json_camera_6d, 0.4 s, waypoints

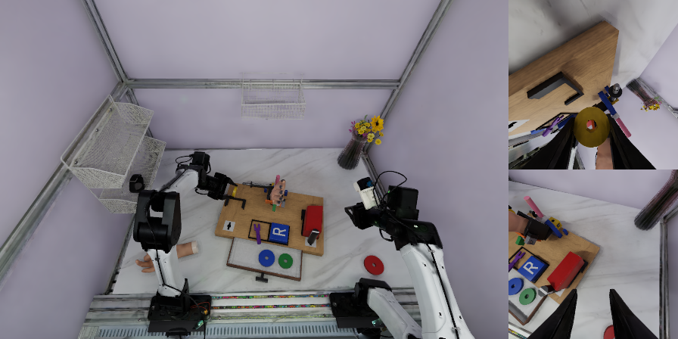R 339 131 758, -25 -8 97, 94 -25 22, 41. L -91 89 932, 70 30 65, 32 -94 9, 46. Camera 883, 1 -63 -77
{"right": {"position": [0.339, 0.131, 0.758], "rotation": [-0.221, -0.966, -0.133, 0.943, -0.246, 0.222], "gripper": 0.041}, "left": {"position": [-0.091, 0.089, 0.932], "rotation": [-0.643, -0.142, 0.753, 0.320, -0.943, 0.095], "gripper": 0.046}}

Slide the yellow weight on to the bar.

{"right": {"position": [0.339, 0.131, 0.758], "rotation": [-0.222, -0.966, -0.135, 0.943, -0.247, 0.221], "gripper": 0.042}, "left": {"position": [-0.082, 0.061, 0.951], "rotation": [-0.583, -0.044, 0.812, 0.212, -0.972, 0.100], "gripper": 0.039}}
